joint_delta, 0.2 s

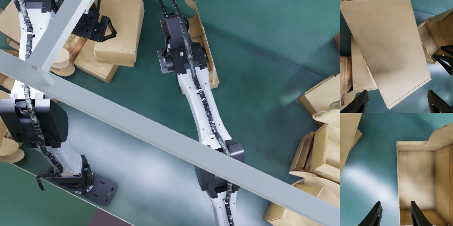R joints 41 137 133 -62 2 2, 423 136 117, 33 24 -91, 63 -78 2, 42. L joints 26 104 105 -79 26 20, 369 329 214, 35 -32 -88, 1 -94 34, 83. Camera 60 -22 1063, 22 10 -97, 43 -90 0

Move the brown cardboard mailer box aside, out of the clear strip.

R494513481526493495499 L504510508489520507499
